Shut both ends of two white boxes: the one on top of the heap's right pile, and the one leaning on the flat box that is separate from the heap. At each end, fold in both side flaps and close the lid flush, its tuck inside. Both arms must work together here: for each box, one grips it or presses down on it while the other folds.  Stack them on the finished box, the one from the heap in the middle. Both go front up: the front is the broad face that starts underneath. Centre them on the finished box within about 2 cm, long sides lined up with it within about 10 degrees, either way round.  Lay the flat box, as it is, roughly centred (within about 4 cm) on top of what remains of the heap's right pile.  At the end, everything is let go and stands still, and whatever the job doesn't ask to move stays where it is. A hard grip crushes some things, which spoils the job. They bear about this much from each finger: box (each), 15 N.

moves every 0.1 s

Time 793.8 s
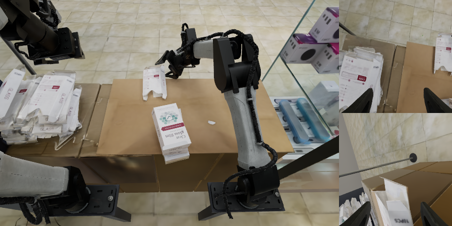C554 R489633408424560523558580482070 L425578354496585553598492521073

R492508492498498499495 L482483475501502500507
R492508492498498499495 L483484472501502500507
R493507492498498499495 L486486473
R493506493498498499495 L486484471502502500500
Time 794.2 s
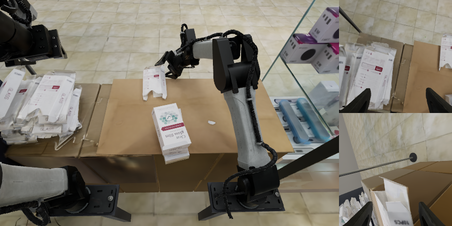C554 R488634407424561522558580482063 L417572346493583555597493523079

R494506493498498499495 L488484470502503500500
R497505495498499499495 L490486472502503500500
R499505496498499499495 L492485470503502500508
R500505496498500499495 L493485468503503500508
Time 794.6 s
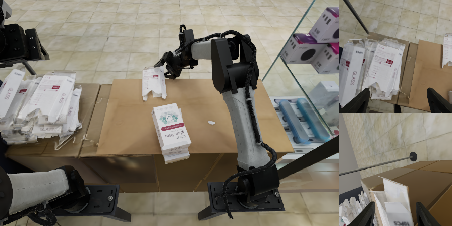C554 R487634407423561522558579482057 L411567336490581557597494525085

R500504497498500499495 L495487471502502500500
R500503497499500499495 L498486469503502501500
R501502497499500499495 L501487467504503502500
R502502498499500499495 L501489469503502502500
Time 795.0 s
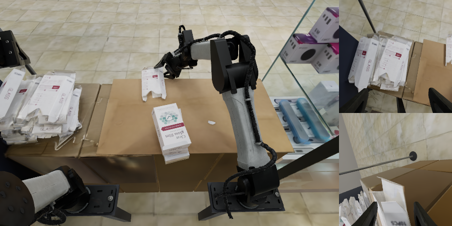C554 R486635406423561521558579482050 L407561325484578560596497529087

R502501499499500499495 L505488467504502503508
R503501500499500499495 L508488467504502503508
R503500500500500500495 L508490470503502503500
R502500501500500500495 L509494483502504501500
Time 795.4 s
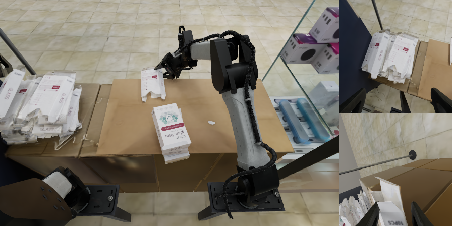C554 R486635405424562520559579481043 L407556313477574563594502533093

R502499502501500500495 L510500496501506499500
R502494502502501504495 L507504503500506497500
R501487502503501508495 L505504504500504497500
R499480501505501512495 L503504504500503497500
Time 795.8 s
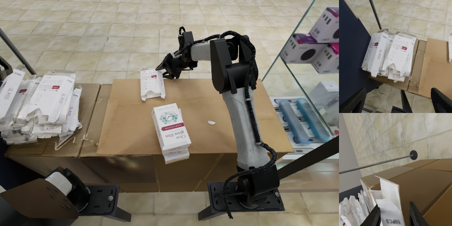C554 R486636405423560520557580482037 L408556312478574563595502531093

R498473499505501514495 L503504504500502497500
R498465497505501516495 L502504504500502497500
R498457496505501519495 L501504503
R496448495506500521495 L501504502
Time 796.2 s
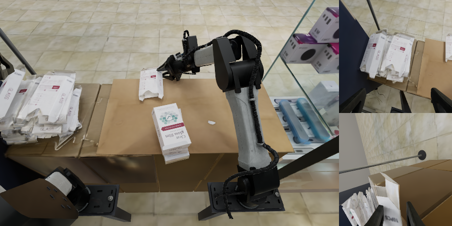C554 R487634404417551522548586483031 L409556313480574565596501529093

R495440496509500523495 L500503501
R492428500510500519495 L500503501
R489415504512500514495 L500503500
R491420508512500510495 L500503500
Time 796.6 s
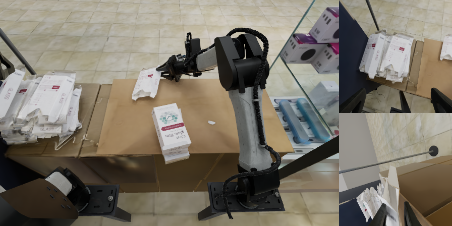C554 R486628401411539522535591480023 L409556313480574565596501528093

R490416507513500508495 L499503500
R487418504511500506495 L500502500
R488430503510500505495
R483426500509500504495
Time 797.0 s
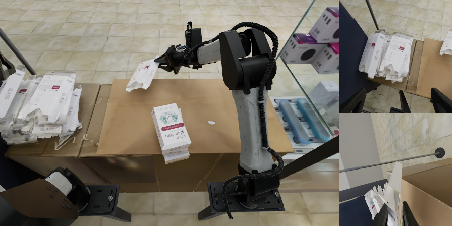C554 R484618401410536524533593483020 L409556313481574565596500528093

R482423500509501503495
R487431501508502502495
R484427500508504501508
R482426499508505500500
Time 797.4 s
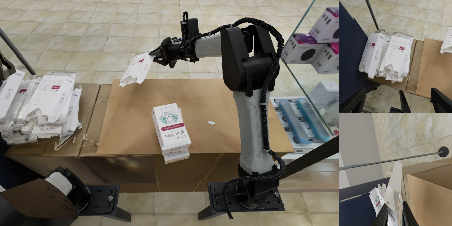C554 R479608399409536523533593485020 L409556313481574565596500528093

R479424497508505499500
R484432498508505500500
R483433496508506499500
R482434494507507498500
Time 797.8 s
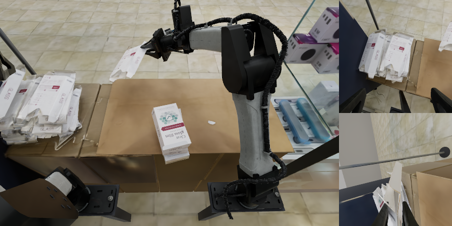C554 R473599397411538524536592486020 L409556313481574565596500528093

R477431492507507497500
R472427486509507497500
R472427483509508497500
R474431482509509497500
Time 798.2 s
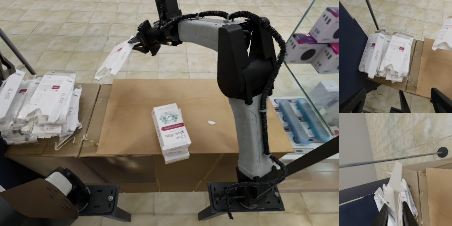C554 R461589391414545526543589486020 L409556313481574565596500528093

R474436482509509497500
R474441481509510498500
R474444480509510498500
R474446478509510499500
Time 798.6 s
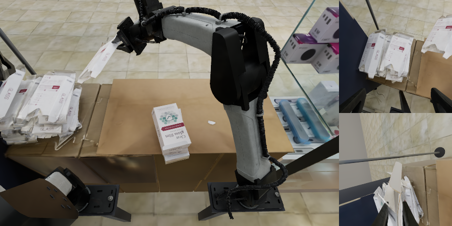C554 R451586384418550528548586487020 L409556313481574565596500528093

R474446478510510500500
R475448478510510500500
R476452478510510502500
R476454479510510503500
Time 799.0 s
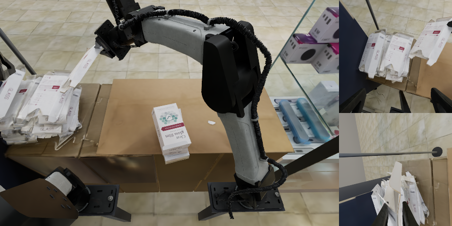C554 R438584373423555531555583489020 L409556313481574565596500529093

R479459481510509504500
R487458490509509505500
R490460494509508506500
R492461497508508507500
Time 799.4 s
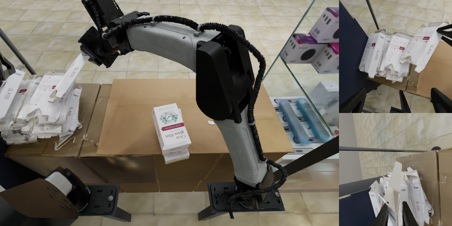C554 R432585366425557533557581490020 L409556313480574564596500529093

R492463496508508508500
R491464496507507508500
R491465496507506509500
R493465498507506509500
